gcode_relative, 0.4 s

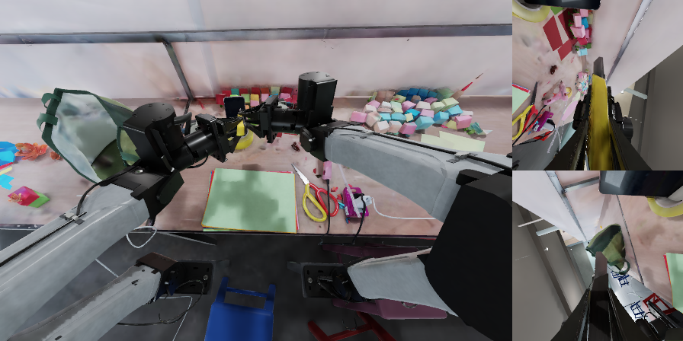R 382 44 240, 30 93 -20, -33 -10 -94, 24. L 341 51 256, 71 -68 -21, 37 11 92, 28. Camera 56 -1 556, 47 2 -88, 2 -100 -1

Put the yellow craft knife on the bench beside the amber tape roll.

T1 G91 G1 X0.2 Y-0.4 Z1.0 A0.0 B0.0 C-0.1 S0.0
T2 G91 G1 X-0.3 Y0.3 Z0.1 A0.0 B0.2 C0.0 S49.8
